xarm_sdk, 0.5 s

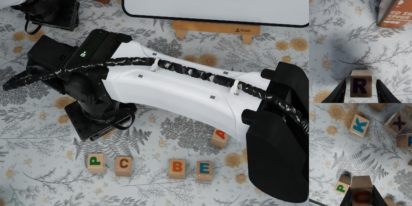R 213 122 83, 17 9 -98, 57 -82 3, 29. L 501 259 27, 43 -8 -90, -19 -98 0, 49. Camera -99 -1 724, 49 5 -87, 7 -100 -2
right.set_servo_cartesian([213.4, 122.4, 83.2, 178.3, -11.1, 35.2])
right.set_gripper_position(262)
left.set_servo_cartesian([500.6, 259.4, 27.1, 179.9, -26.2, -10.7])
left.set_gripper_position(442)

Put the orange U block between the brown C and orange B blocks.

right.set_servo_cartesian([163.6, 42.7, 87.9, 179.9, -12.7, 85.0])
right.set_gripper_position(163)
left.set_servo_cartesian([500.6, 259.4, 27.4, 180.0, -26.2, -10.7])
left.set_gripper_position(449)
